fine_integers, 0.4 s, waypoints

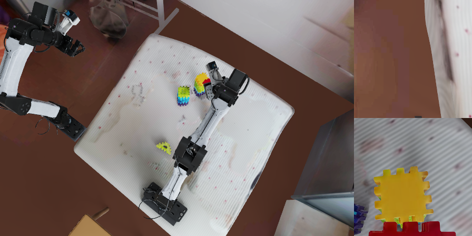R 508 -178 201, 35 58 -73, 86 -51 0, 52. L 274 352 315, 48 0 -88, 0 -100 0, 94. Camera 30 -353 1234, 25 18 -95, 60 -80 0
50818,-17831,20121,-22873,-12991,-8924,5182,27404,35194,31526,30383,-48,7844,9428

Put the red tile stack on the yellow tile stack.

50968,-16024,21061,-21791,-13096,-9494,3243,27412,35172,31542,30379,-76,7855,9460
